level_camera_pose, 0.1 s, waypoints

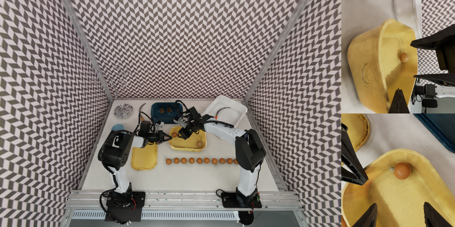R 68 788 471, -47 86 20, 59 13 80, 58. L -6 806 446, 94 32 15, 34 -92 -17, 0. Camera 882, 0 78 63, 100 0 0
R517697368453586520559513580058 L499701362594532515534408483000

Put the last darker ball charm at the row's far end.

R516696369452585523559512580058 L498704361593534516537408486000
